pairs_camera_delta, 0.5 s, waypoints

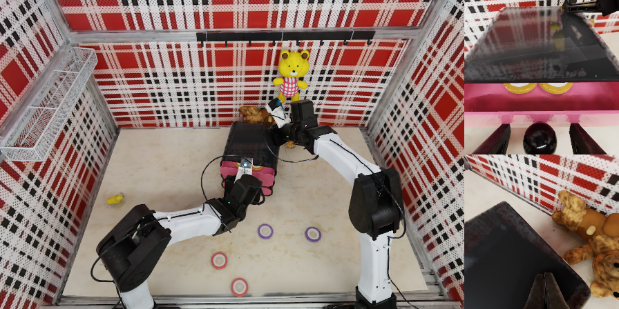R 138 -87 977, -47 -14 87, 81 -46 37, 0. L 45 82 898, 19 -39 90, 98 17 -13, 59. Camera 896, 0 -63 -77

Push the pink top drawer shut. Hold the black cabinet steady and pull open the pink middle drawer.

R: position x=-6 y=+16 z=+6 rotation rx=-1.6 ry=-1.1 rz=-1.3 | L: position x=+9 y=-29 z=+18 rotation rx=+0.7 ry=+0.4 rz=-0.5 grip=-1
